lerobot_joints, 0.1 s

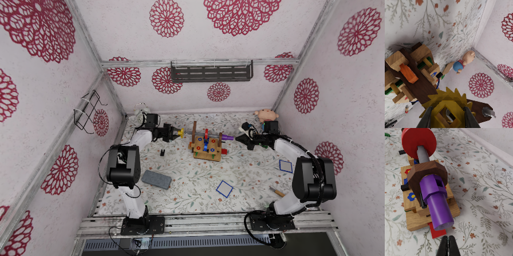R joints -3 93 59 -19 -51 -44, 384 -195 166, 43 75 -50, 87 -50 0, 0. L joints -5 110 76 -16 48 -85, 449 137 155, 36 -79 -50, 70 -12 70, 30. Camera -133 65 891, 64 -1 -77, -3 -100 -1
{"right_j1.pos": -3.2, "right_j2.pos": 92.8, "right_j3.pos": 58.7, "right_j4.pos": -18.7, "right_j5.pos": -51.1, "right_j6.pos": -44.4, "right_grip.pos": 0, "left_j1.pos": -5.2, "left_j2.pos": 109.7, "left_j3.pos": 76.0, "left_j4.pos": -16.4, "left_j5.pos": 48.4, "left_j6.pos": -85.0, "left_grip.pos": 31}

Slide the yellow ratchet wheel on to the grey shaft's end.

{"right_j1.pos": -3.2, "right_j2.pos": 92.8, "right_j3.pos": 58.7, "right_j4.pos": -18.7, "right_j5.pos": -51.1, "right_j6.pos": -44.4, "right_grip.pos": 0, "left_j1.pos": -5.3, "left_j2.pos": 109.0, "left_j3.pos": 76.3, "left_j4.pos": -16.6, "left_j5.pos": 48.6, "left_j6.pos": -84.9, "left_grip.pos": 0}
